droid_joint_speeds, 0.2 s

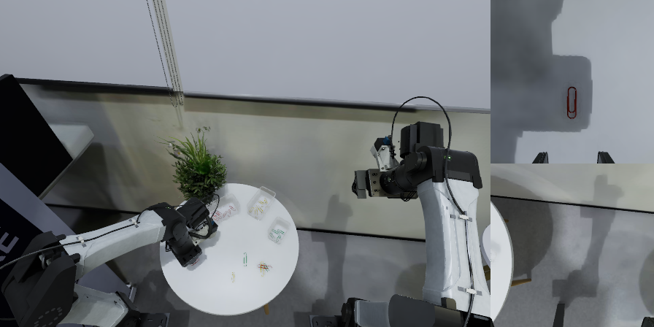R joints -12 76 98 -84 -6 -11, 270 -352 312, 49 -1 -87, 0 -100 1, 92. L joints -39 81 50 -56 1 10, 182 161 64, 4 -5 -100, -74 -67 1, 32. Camera -123 -11 806, 70 0 -72, 1 -100 1

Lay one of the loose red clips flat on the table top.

[0.00, 0.00, 0.00, 0.00, 0.00, 0.00, 0.00, -0.03, 0.22, -0.15, 0.39, -0.02, -0.03, 0.65]
